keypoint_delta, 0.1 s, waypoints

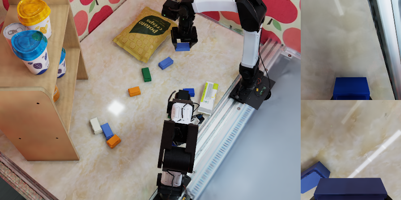R 149 1085 964, 0 100 -1, 100 0 6, 63. L 107 1151 535, 0 100 -2, 54 -1 -84, 31. Camera 1170, 0 85 53, 100 -1 0

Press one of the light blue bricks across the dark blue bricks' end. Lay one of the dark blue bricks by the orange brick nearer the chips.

R500501499512499502489499500 L500500500494499511506499491
